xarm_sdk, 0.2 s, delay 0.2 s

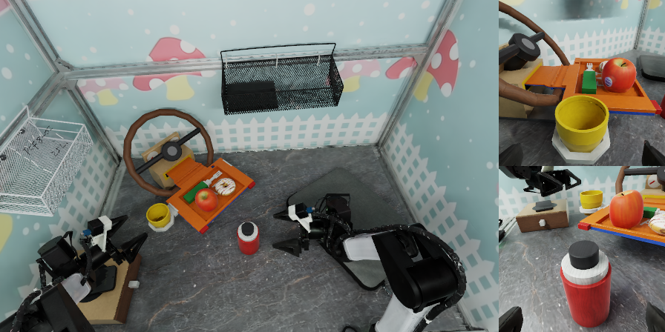R 308 -73 123, 10 99 -13, 99 -11 -9, 91. L 321 350 161, 74 -66 -10, -66 -75 1, 91. Camera -50 1 861, 64 0 -77, -4 -100 -3
right.set_servo_cartesian([308.3, -73.3, 123.4, -147.3, -80.9, 51.2])
right.set_gripper_position(845)
left.set_servo_cartesian([320.5, 349.6, 161.0, 175.1, -84.4, -36.7])
left.set_gripper_position(838)

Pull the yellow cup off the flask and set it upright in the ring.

right.set_servo_cartesian([308.6, -80.2, 146.9, -168.2, -83.9, 73.0])
right.set_gripper_position(846)
left.set_servo_cartesian([321.3, 350.3, 167.2, 181.6, -84.3, -43.0])
left.set_gripper_position(850)
